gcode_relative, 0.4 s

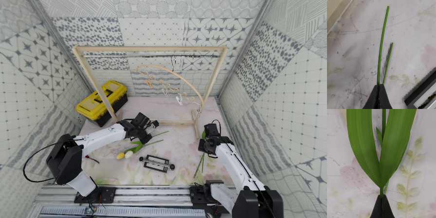R 226 -317 71, 25 -9 -96, -32 -95 1, 1. L 296 28 78, 19 -39 -90, -83 -56 6, 4. Camera -40 -58 794, 63 0 -78, 0 -100 0

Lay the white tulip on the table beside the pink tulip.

T1 G91 G1 X-11.2 Y-98.9 Z-10.5 A-0.1 B-1.6 C2.2 S0.0
T2 G91 G1 X-14.7 Y-109.2 Z-3.3 A1.1 B-1.2 C13.8 S0.0
